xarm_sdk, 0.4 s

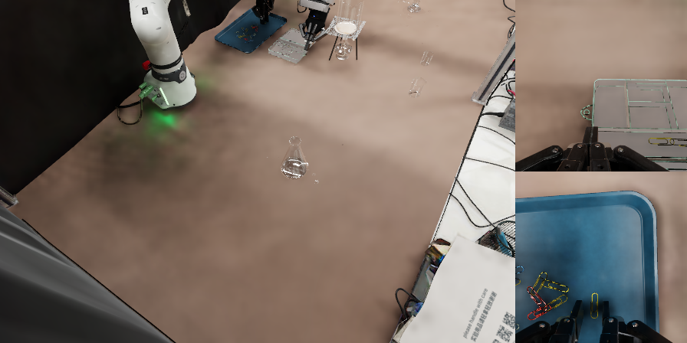R 21 61 20, 0 0 -100, 13 99 0, 24. L 300 -40 28, 0 -64 -77, -100 1 0, 2. Camera 845 -1142 900, -36 44 -82, 83 55 -7
right.set_servo_cartesian([20.8, 61.3, 20.4, -179.8, 0.0, 172.3])
right.set_gripper_position(233)
left.set_servo_cartesian([299.7, -39.9, 27.9, -179.9, -39.8, -90.4])
left.set_gripper_position(21)

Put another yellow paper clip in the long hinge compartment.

right.set_servo_cartesian([21.6, 62.4, 16.6, -180.2, 0.0, 172.3])
right.set_gripper_position(232)
left.set_servo_cartesian([299.7, -39.9, 27.9, -179.9, -39.8, -90.6])
left.set_gripper_position(0)
